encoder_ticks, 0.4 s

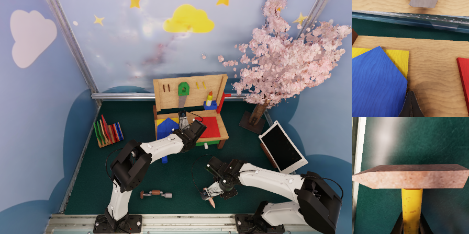R joints 50 78 40 -51 -1 -62, 126 -153 43, 0 1 -100, 93 36 0, 20. L joints -47 114 82 -20 -43 -42, 416 24 142, 81 13 -57, 17 -99 2, 0. Camera -124 68 897, 63 -1 -77, -1 -100 1
2616,2932,2499,1464,2041,1339,20,1512,3348,2986,1819,1563,1569,0

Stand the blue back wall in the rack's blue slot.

2619,2929,2505,1460,2043,1337,0,1522,3335,2950,1845,1565,1581,0
